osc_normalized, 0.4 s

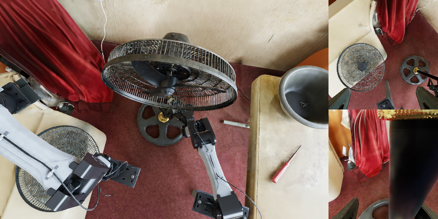R 435 149 -228, 37 92 -12, 92 -38 -6, 78. L 98 490 311, 24 44 -87, 87 -49 0, 92. Camera 52 23 799, 32 11 -94, 32 -95 0

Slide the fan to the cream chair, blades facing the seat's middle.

[0.007, 0.008, 0.018, 0.037, -0.021, 0.337, -0.73, 0.000, 0.000, 0.000, 0.000, 0.000, 0.000, -1.00]
